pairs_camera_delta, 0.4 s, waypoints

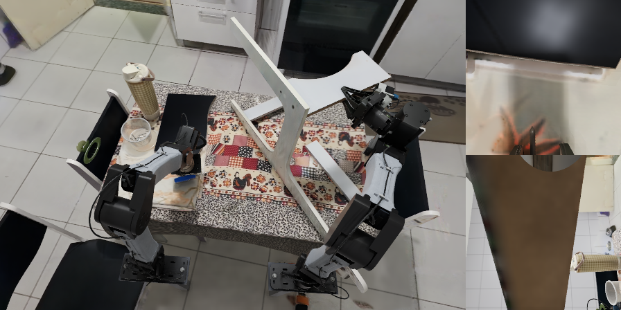R 303 -171 757, -62 -70 35, -6 49 87, 13. L -161 48 1017, -4 20 98, 100 -7 5, 24. Camera 925, 1 -49 -87

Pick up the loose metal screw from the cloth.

R: grip=-13 | L: position x=+1 y=-5 z=-8 rotation rx=+0.6 ry=+0.0 rz=+0.0 grip=-17
